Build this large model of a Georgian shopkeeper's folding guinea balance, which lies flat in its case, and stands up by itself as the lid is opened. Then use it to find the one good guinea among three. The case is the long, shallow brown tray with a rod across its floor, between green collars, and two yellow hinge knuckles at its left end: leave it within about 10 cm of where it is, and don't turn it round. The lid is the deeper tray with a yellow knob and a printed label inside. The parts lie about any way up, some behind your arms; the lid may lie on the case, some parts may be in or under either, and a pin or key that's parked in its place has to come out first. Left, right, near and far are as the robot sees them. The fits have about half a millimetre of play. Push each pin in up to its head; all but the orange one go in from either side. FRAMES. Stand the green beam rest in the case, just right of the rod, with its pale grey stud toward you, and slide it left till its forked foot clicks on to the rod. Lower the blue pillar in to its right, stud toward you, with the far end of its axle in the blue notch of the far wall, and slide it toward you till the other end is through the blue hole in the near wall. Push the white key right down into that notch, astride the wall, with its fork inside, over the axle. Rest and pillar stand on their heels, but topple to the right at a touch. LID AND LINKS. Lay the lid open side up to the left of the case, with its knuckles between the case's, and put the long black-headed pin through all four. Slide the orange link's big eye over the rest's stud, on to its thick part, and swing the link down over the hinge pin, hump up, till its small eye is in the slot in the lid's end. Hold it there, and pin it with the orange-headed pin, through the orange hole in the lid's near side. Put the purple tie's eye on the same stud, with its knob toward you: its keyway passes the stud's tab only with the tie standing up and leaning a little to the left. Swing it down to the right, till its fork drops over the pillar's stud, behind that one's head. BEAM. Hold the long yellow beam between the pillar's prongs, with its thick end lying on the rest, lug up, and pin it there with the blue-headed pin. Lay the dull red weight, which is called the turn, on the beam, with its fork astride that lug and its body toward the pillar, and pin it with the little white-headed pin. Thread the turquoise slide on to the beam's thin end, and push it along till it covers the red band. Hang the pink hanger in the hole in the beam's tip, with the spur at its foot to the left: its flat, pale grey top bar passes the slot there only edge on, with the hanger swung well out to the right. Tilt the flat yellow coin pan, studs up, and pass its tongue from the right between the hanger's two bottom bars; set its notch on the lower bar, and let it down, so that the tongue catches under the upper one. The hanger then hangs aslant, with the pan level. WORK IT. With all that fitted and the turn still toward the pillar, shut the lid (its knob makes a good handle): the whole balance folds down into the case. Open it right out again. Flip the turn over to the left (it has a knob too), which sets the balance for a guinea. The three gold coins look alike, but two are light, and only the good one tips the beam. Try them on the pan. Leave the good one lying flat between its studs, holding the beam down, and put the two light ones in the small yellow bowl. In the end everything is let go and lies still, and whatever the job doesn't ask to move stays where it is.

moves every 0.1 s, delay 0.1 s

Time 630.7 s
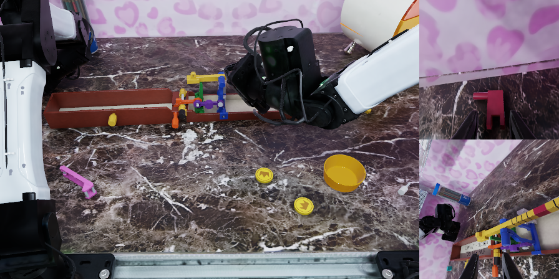C545 R507598395455535582561579499023 L382628429414552502511515598034

L498505500
L498504500
L498503500
hold
hold
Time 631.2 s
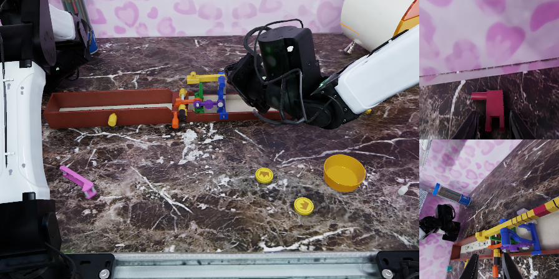C545 R507598395455535582561579499023 L381629429415553502511514598034

L500500500500500499495
L500500500500500499495
L500500500500500499490
L500500500500500500490
L500500499499500500490
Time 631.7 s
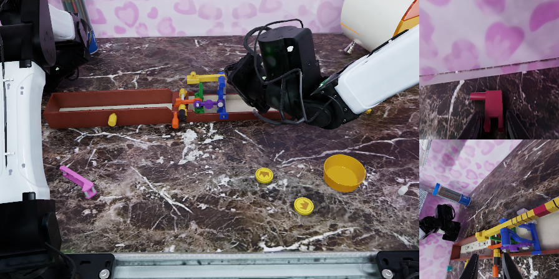C545 R507598395455535582561579499023 L381630429415553502511513598022

L500500499499500500490
L500499499499500500491
L500500499499500500491
L500499499499500500495
L500499499499500500495
